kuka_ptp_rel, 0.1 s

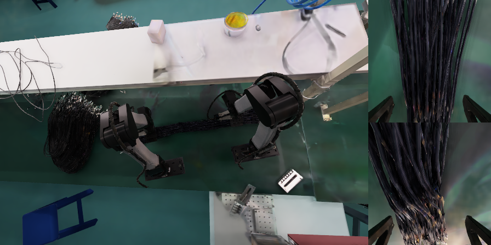R joints 13 107 27 -6 11 -72, 219 -215 67, 12 -18 -98, 99 -8 13, 93. L joints 9 115 35 -9 -17 -85, 228 316 57, -2 29 -96, 100 7 0, 92. Camera 4 12 942, 27 8 -96, -19 -97 -14

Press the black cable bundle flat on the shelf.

R: PTP_REL {A1 0.01, A2 0.93, A3 -0.04, A4 0.96, A5 0.00, A6 0.01}
R: GRIP(93.2)
L: PTP_REL {A1 0.19, A2 0.74, A3 0.01, A4 0.78, A5 0.00, A6 0.18}
L: GRIP(93.2)
